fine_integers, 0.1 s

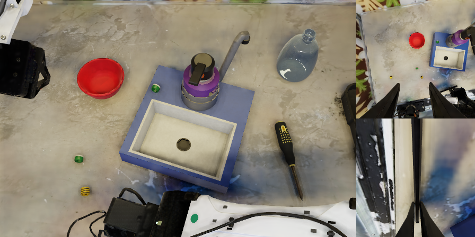R 89 0 20, -1 -1 -100, 99 17 -1, 10. L 296 219 289, 43 -9 -90, -20 -98 0, 56. Camera 4 0 696, 48 0 -88, 0 -100 0
8885,33,2010,-20298,-23978,177,1029,29606,21934,28855,30040,-3057,6880,5587

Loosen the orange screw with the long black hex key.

9085,231,6619,-20327,-23861,-287,0,29585,21950,28842,30044,-3054,6876,2991
